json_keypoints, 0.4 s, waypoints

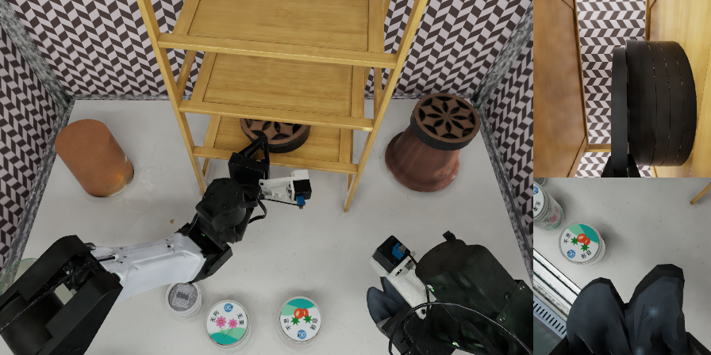R 120 -190 264, 31 28 -91, 66 -75 0, 73. L 431 9 226, 95 -31 0, 0 0 -100, 9. Camera 2 -8 830, 51 1 -86, 1 -100 -1
{"right": {"points": [81.8, -222.9, 372.6, 88.5, -154.7, 263.5, 150.6, -224.6, 263.8]}, "left": {"points": [317.2, 46.1, 225.6, 431.5, 9.5, 211.4, 431.4, 9.4, 240.6]}}

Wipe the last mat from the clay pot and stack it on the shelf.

{"right": {"points": [83.0, -222.2, 373.4, 103.1, -169.3, 264.4, 137.8, -208.1, 264.4]}, "left": {"points": [318.9, 46.9, 223.7, 432.9, 8.7, 190.7, 432.3, 8.8, 258.7]}}
